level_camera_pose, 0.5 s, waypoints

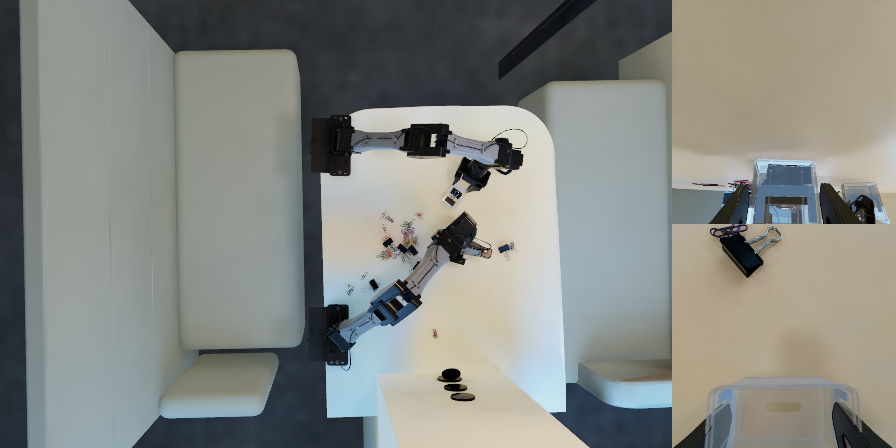R 453 1973 -71, 53 83 -18, -29 -2 -96, 68. L 441 1975 130, -29 83 -48, 86 1 -51, 47. Camera 2005, 2 100 0, 100 -2 0
R613993232553583482471498404068 L610994283471583452586501449047

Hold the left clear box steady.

R610973243558581510514502401063 L610994283471583452586501449044
